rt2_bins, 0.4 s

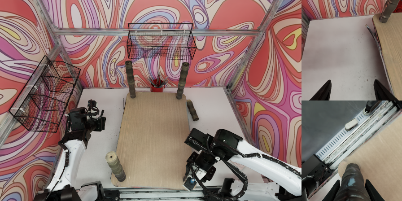R 50 -115 200, -27 29 -92, 69 73 3, 40. L 342 326 190, 77 -8 -63, -10 -99 0, 65. Camera -112 61 894, 63 -2 -78, -2 -100 1

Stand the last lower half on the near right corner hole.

0 127 128 127 130 129 76 151 128 128 128 128 128 128 69
